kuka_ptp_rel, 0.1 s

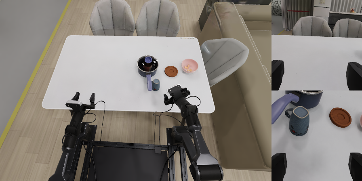R joints 5 38 -22 12 27 -32, 222 -251 174, 76 15 -63, 38 -89 24, 80. L joints -3 -1 3 0 7 -2, 184 282 183, 99 -7 -7, -7 -100 2, 80. Camera -193 -46 955, 48 3 -88, 4 -100 -1

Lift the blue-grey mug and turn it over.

R: PTP_REL {A1 -1.24, A2 4.14, A3 -2.83, A4 3.48, A5 2.14, A6 -5.96}
